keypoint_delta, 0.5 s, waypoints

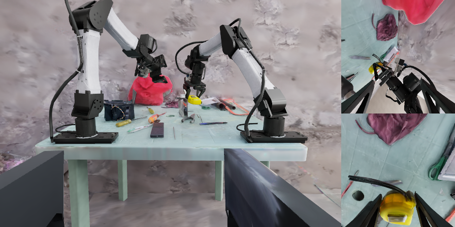R 117 160 1124, -14 96 23, 93 5 37, 62. L -28 27 1091, 53 42 74, -4 -85 52, 91. Camera 236, 0 21 98, 100 0 0

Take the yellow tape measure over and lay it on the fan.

R469449475532467607485492510 L504497507502492501505501498
